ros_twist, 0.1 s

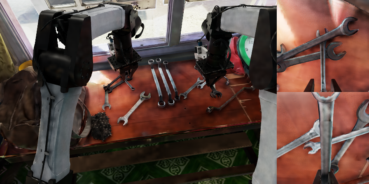R 417 -187 43, -1 -6 -100, 33 -94 5, 11. L 432 114 48, 1 2 -100, 55 -83 -1, 25. Camera -80 0 553, 65 9 -75, 9 -100 -5

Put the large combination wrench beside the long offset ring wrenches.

right_twist: {linear: {x: -0.046, y: 0.056, z: 0.027}, angular: {x: 0.03, y: 0.04, z: 0.67}}
right_gripper: {position: 0.000}
left_twist: {linear: {x: 0.000, y: 0.000, z: 0.000}, angular: {x: 0.00, y: 0.00, z: 0.00}}
left_gripper: {position: 0.027}
